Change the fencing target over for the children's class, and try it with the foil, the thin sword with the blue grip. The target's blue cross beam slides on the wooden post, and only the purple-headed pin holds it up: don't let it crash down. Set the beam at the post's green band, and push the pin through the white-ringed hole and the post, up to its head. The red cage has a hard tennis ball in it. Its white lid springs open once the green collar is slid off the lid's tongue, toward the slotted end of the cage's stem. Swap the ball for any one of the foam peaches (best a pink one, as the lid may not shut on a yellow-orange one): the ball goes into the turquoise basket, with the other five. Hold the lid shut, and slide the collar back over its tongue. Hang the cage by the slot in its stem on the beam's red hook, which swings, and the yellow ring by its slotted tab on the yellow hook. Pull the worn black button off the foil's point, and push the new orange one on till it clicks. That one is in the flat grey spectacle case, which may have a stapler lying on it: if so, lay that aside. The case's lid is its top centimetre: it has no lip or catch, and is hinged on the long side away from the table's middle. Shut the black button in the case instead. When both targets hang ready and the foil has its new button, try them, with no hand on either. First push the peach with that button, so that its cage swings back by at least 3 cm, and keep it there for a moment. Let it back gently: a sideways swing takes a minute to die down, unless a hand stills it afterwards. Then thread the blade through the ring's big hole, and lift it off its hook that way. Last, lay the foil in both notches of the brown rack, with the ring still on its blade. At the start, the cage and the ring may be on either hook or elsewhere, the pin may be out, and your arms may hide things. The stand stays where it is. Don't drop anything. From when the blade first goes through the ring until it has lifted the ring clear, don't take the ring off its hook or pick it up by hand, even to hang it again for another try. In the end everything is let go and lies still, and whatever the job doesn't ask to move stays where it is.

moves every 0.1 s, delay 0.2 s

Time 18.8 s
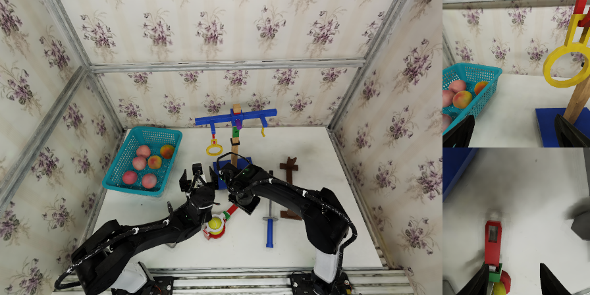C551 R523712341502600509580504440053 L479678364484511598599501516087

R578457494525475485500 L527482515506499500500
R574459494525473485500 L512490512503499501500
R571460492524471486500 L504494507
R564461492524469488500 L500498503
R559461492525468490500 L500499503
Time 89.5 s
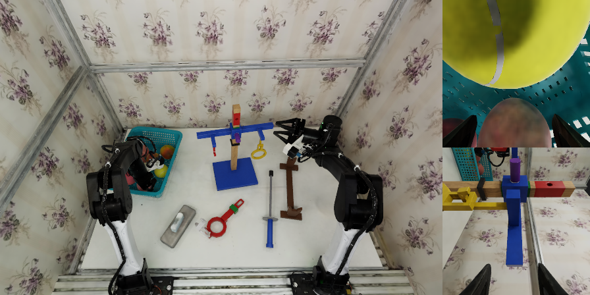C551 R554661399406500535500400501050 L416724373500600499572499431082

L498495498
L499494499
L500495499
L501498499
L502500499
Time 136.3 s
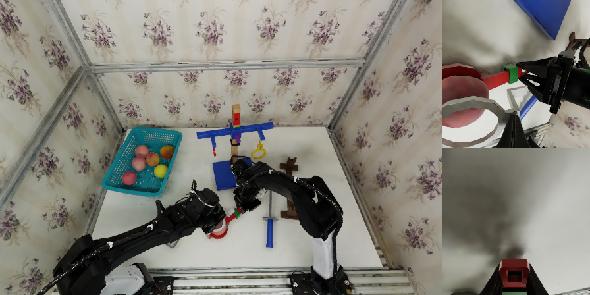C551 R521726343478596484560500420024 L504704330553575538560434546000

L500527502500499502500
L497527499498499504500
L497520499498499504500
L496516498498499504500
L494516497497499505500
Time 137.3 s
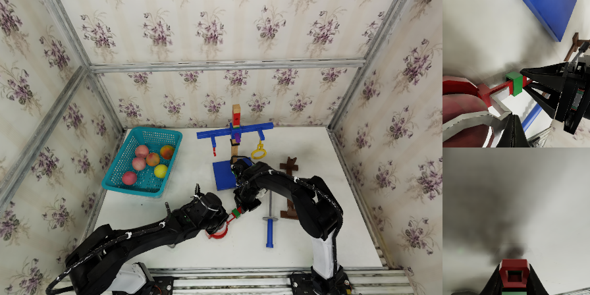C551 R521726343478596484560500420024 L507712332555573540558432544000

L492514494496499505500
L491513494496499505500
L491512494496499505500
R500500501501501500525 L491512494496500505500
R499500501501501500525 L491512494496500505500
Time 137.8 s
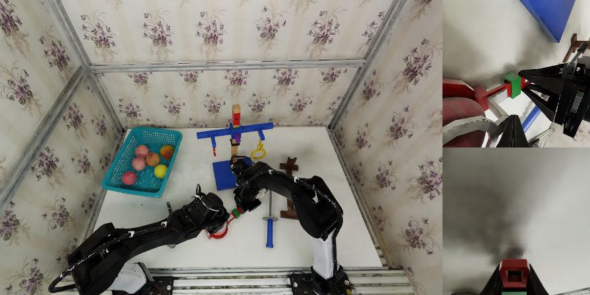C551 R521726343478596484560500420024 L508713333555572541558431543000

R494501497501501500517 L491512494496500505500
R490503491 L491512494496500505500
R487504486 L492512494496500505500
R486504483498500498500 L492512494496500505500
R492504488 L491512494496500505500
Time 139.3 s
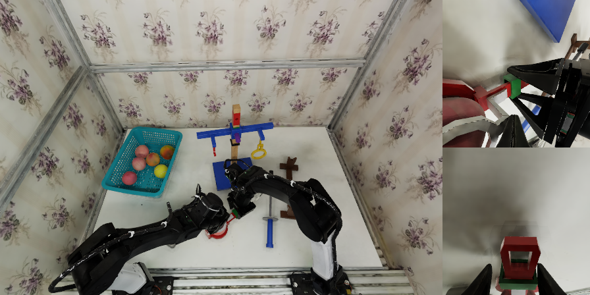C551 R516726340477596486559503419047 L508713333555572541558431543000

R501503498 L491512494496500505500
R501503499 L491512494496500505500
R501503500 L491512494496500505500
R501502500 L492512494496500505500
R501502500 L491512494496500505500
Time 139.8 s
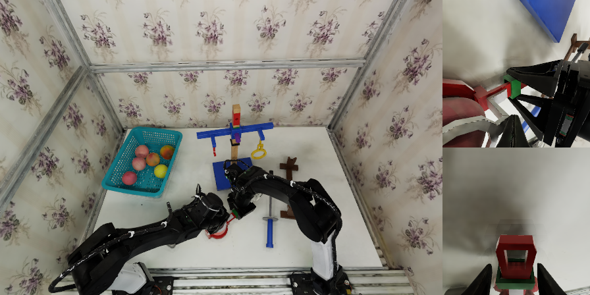C551 R516726339478596485559501419047 L508713333555572541558431543000

R501502500 L491512494496500505500
R501502500 L492512494496500505500
R500502500 L491512494496500505500
R500502500 L491512494496500505500
L491512494496500505500
L491512494496500505500
L491512494496500505500
L491512494496500505500
R500500501501500500480 L492512494496500505500
R500500501501500500480 L491512494496500505500
R500500500501500500489 L491512494496500505500
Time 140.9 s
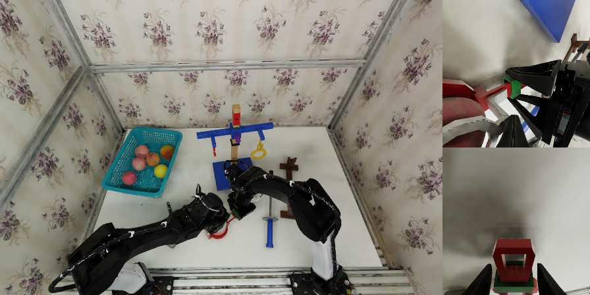C551 R516727339478596485559501419043 L508713333555572541558431543000

R500500500500500500495 L491512494496500505500
R499499500500500501495 L491512494496500505500
R499499500500500501495 L491512494496500505500
R500499500500500500505 L491512494496500505500
R500500501 L491512494496500505500
L491512494496500505500
L491512494496500505500
L492512494496500505500
L491512494496500505500
L491512494496500505500
L491512494496500505500
R499494500 L491512494496500505500
R499489500 L491512494496500505500
R500489500 L491512494496500505500
R499489501 L492512494496500505500
R499491501 L492512494496500505500
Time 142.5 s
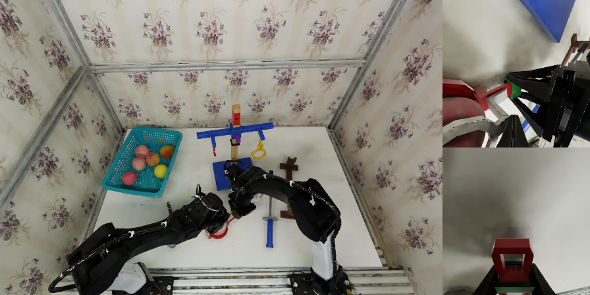C551 R516727339479596484559500419034 L508713333555572541558431544000

R499491501 L491512494496500505500
R499492501 L491512494496500505500
R499492501 L491512494496500505500
R499493501 L492512494496500505500
R499494501 L492512494496500505500
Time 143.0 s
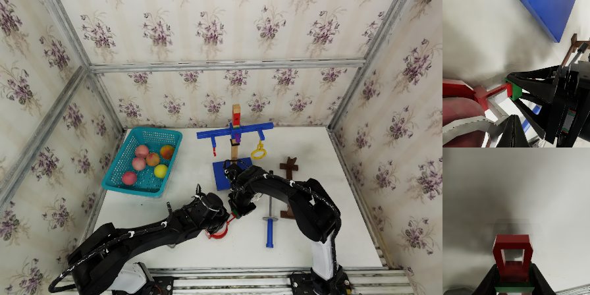C551 R516726339479596484559500419034 L508713333555572541558431544000

R499495501 L491512494496500505500
R499496501 L491512494496500505500
R499496501 L492512494496500505500
R499496501 L491512494496500505500
R499496501 L491512494496500505500
R499497501 L491512494496500505500
R499497501 L491512494496500505500
R499497501 L492512494496500505500
R499497501 L492512494496500505500
R499497501 L492512494496500505500
R499497501 L492512494496500505500
R499497501 L491512494496500505500
R499497501 L491512494496500505500
R499498501 L492512494496500505500
L492512494496500505500
L491512493496500505500
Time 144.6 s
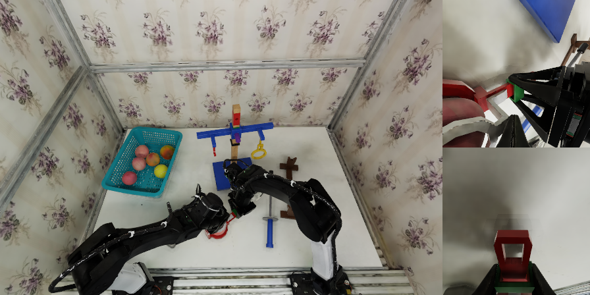C551 R516725339479596484559500420034 L508713333555572542558431543000

R497500505503500502500 L492512493496500505500
R493502509504501503500 L492512493496500505500
R489502507504501503500 L491512493496500505500
R486503503504502503500 L492512493496500505500
R484504499503502502500 L492512492495501505500
R483504497502502502500 L493511493496501504500
R484506496 L495509494497501503500
R485506496 L496506495498501502500
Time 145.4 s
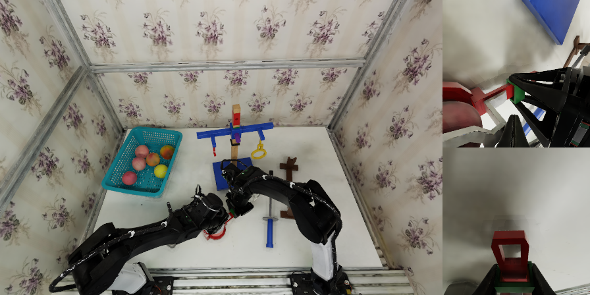C551 R513724339478597487559503420034 L507714333553574541559433545000

R484506495 L497505496
R484507493501500501500 L498504497
R490505492499500500500 L500502498
R498504491497499499500
R501504495497500499500 L502497500
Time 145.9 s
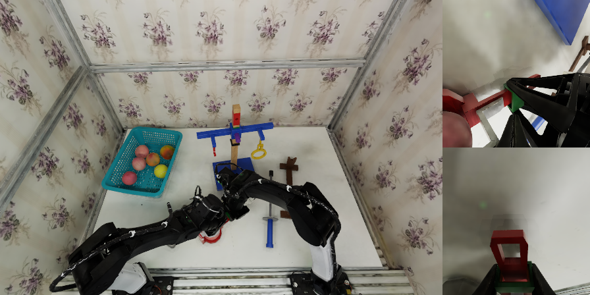C551 R509725335478597488559504420034 L506716331551576540560436547000

R501504496 L503496501
R500504497 L503496501
R500504497 L502496501
R500504497 L502496501
R500504498 L502496501
R500504498 L502496501
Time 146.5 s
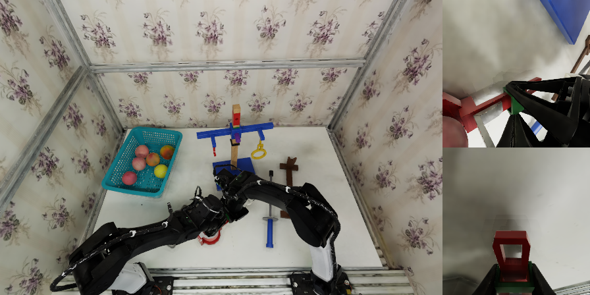C551 R508725334478597487560503420034 L505717331551577539561436547000

R500504498 L502497501
R500504498 L501497501
R500504499 L501498501
R500504499 L501498501
R500504499 L501498500
R500504499 L501497501
R500504500 L501498501
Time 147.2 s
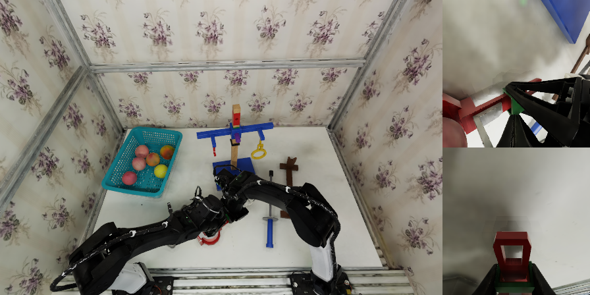C551 R508724334478597486560502420034 L505717331551577538561436547000

R500504500 L501497501
R500504500 L501498501
R500504500 L501498501
R500503500 L501497501
R501503501 L502497501
R501502501 L502497501
R501502501 L502496501
L502496502
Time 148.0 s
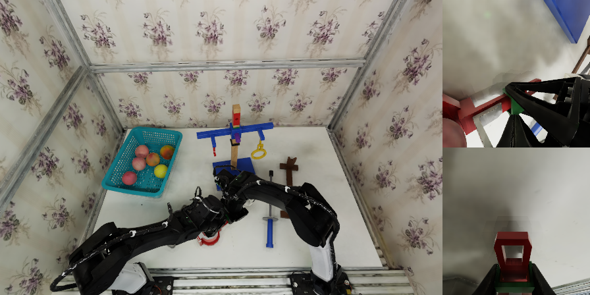C551 R508725333478596485560501420034 L505717330550578538562437547000

R501501502 L502496502
R501501501 L502496502
L502496502
L495493496498500503500
L488491490495499506500
L485480488496500506500
L485471488497500504500
R501500500500500500531 L489466492500499500500
R501500500500500500531 L494465496502500498500
R503501498499500499519 L500475501503500497500
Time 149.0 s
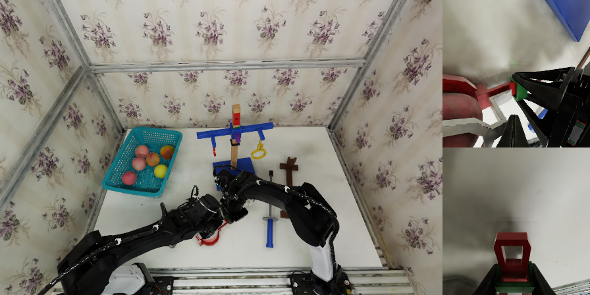C551 R508725333478596485560501420039 L501711327547581535564441549000

R504501496 L504483504503500497500
R508492495498499497500 L506490505502500498500
R511484494497499497500 L506491505
R517475500497499497500 L505491505
R520469507 L505491506502500498500
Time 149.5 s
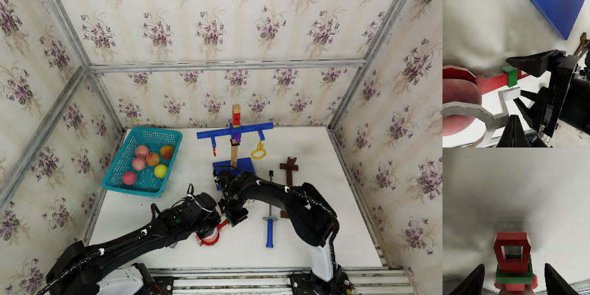C551 R508725333478596484560500420064 L499705325549579536563439548000

R519468514501499501500 L505491506502500498500
R517469516503499503500 L506491505502500498500
R511475508503498503500 L505493505
R506481502502498502500 L504496504
R503486498 L502499502
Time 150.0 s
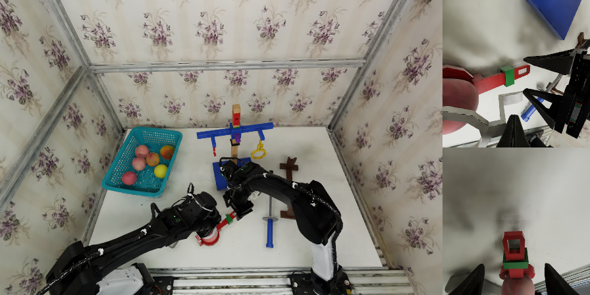C551 R513718338479596484558499419064 L500704326549579537563438547000

R502488498 L502500502
R501488498 L501500501
R501488498
R501489499
R500492499
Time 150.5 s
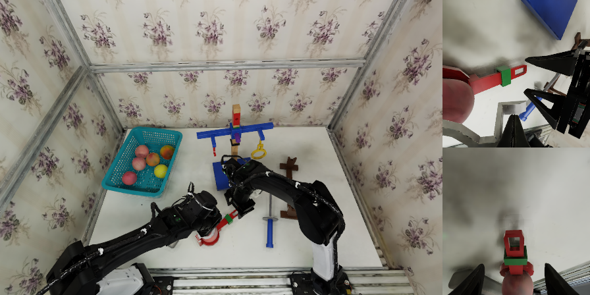C551 R514717338479596484559499419064 L501703326550578537562438547000

R500496500
hold
hold
hold
hold
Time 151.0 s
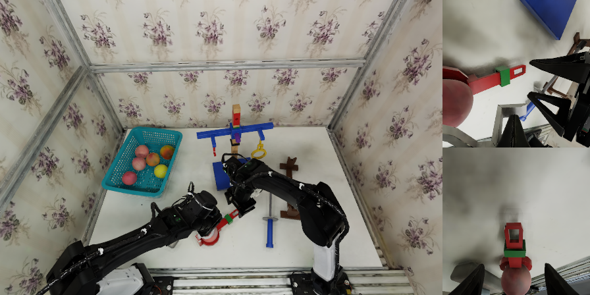C551 R515714338478596485560501420064 L501703326550578538562437547000

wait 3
R494514505502499502484
R488526509504498505484
R492537503502498503491
R501546495497498499500
R503538494496498497500
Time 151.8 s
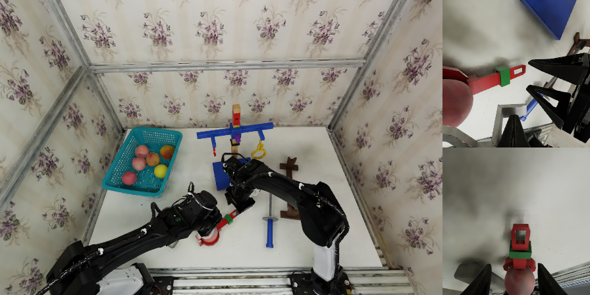C551 R513715339475596488560505420048 L501703327550578538562437547000

R502528496496499498500
R500517497
R501514497
R501514495
R502514495497499498500
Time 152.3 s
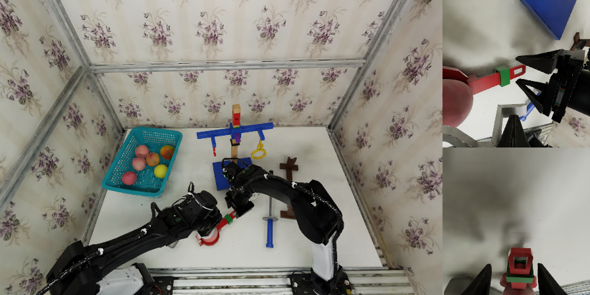C551 R513723339476596487561504421048 L501703327550578538562437547000

R502512495497500498500
R502509496
R501504498
hold
hold
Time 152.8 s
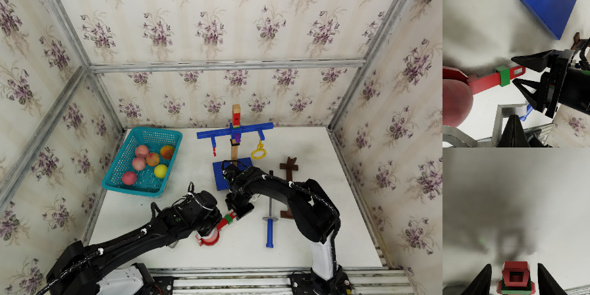C551 R514726338477596485561502421048 L501703327550578538562437547000

hold
R500500500500500500466
R500500500500500500466
R500499500500500500481
R500499500500500500491
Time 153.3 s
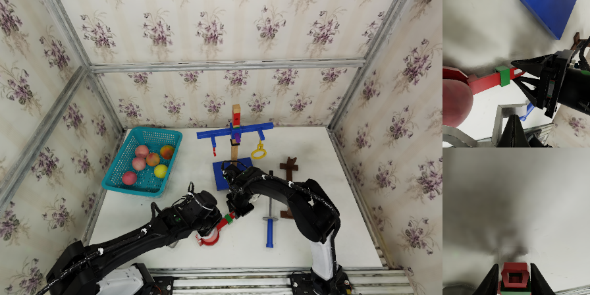C551 R514726338477596484561502421033 L501703327550578538562437547000

R500499500500500500491
R500499500500500500491
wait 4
L490494493498499502500
L481487485495498504500
L472477478495498505500
L466470472495498504500
L463470470496499503500
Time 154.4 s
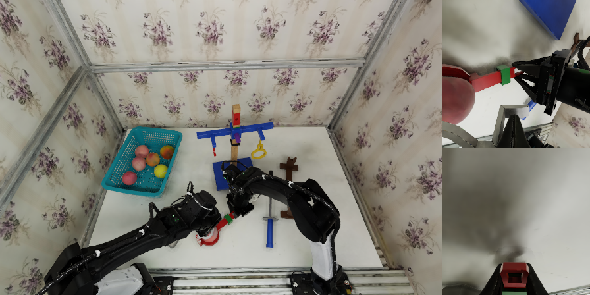C551 R514726338477596484561502421024 L499701325549579537563438548000

L462472469497499502500
L460478468497499502500
L459483468
L458489467498500501500
L459494465
